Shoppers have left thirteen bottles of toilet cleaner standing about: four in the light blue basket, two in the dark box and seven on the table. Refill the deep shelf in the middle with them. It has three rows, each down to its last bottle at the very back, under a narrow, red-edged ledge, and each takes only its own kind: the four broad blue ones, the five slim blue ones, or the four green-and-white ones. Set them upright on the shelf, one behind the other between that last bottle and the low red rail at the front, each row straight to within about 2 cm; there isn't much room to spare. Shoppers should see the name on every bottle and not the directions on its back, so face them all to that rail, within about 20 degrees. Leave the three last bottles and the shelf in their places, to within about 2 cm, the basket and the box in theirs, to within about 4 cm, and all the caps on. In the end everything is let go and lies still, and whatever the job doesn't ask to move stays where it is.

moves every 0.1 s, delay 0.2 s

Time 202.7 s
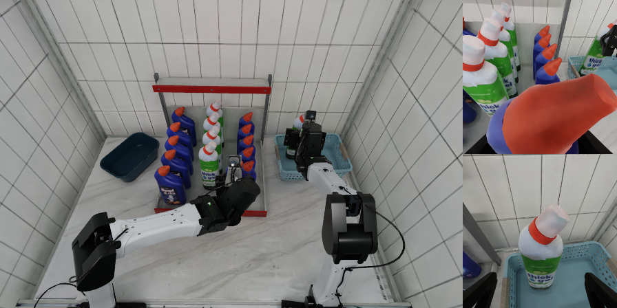C550 R569670423515534593599500483091 L510665371510534593599495491067

L503529505501491509490
L496536504501491510490
L494533505502491510490
L492534503502492509490
L489529501503492507490
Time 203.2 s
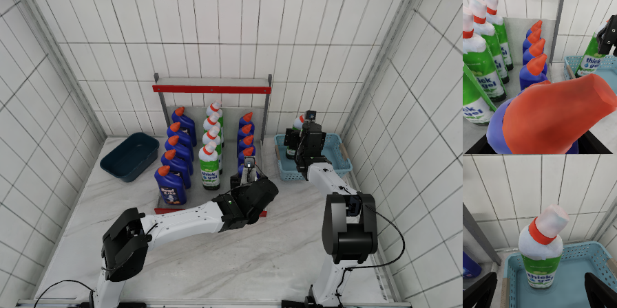C550 R569670423515534593599500483091 L519674374507535593600497493067

L487524500504492505490
L485527499503492506490
L484532498502493508490
L484533498502493510490
L484530498502493510490
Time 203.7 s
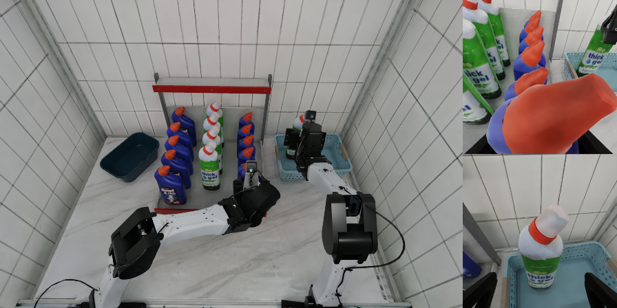C550 R569670423515534593599500483091 L520679375507534594600494494067

L484527498502493510490
L483525497502493510490
L483525497501493510490
L483526497501493510490
L483524497501493510490
